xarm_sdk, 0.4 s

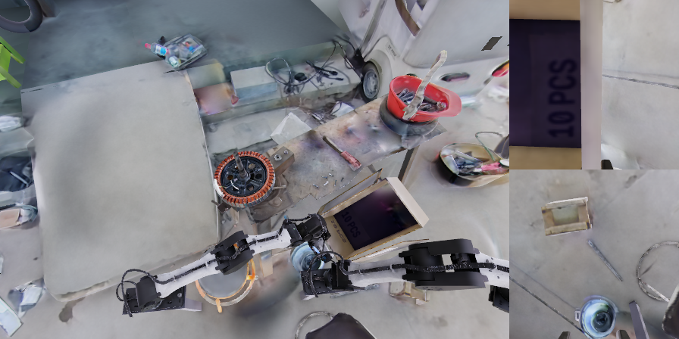R -99 -743 692, -6 -25 -97, -84 54 -9, 27. L 188 -369 454, 7 -76 -65, -15 64 -76, 6. Camera -96 -50 1529, 52 -3 -86, -9 -100 -2
right.set_servo_cartesian([-99.0, -742.8, 691.6, -174.8, -14.1, -123.8])
right.set_gripper_position(248)
left.set_servo_cartesian([188.2, -368.7, 454.1, -130.6, -4.0, -171.5])
left.set_gripper_position(51)

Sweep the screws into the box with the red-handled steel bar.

right.set_servo_cartesian([-40.3, -750.7, 692.9, -171.8, -10.9, -125.6])
right.set_gripper_position(443)
left.set_servo_cartesian([180.7, -359.2, 426.6, -132.3, -6.1, -175.0])
left.set_gripper_position(0)
